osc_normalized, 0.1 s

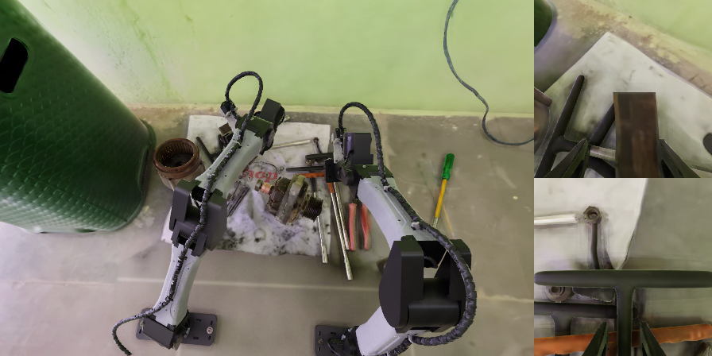R 473 -172 38, 48 10 -87, 18 -98 -1, 29. L 542 154 56, 40 61 -69, 71 -68 -19, 62. Camera 148 2 756, 35 4 -93, 8 -100 -1

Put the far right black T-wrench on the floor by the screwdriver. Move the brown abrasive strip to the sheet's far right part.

[0.005, 0.001, -0.021, -0.001, -0.007, 0.004, 0.40, 0.004, 0.005, -0.036, 0.000, 0.000, 0.000, -0.34]
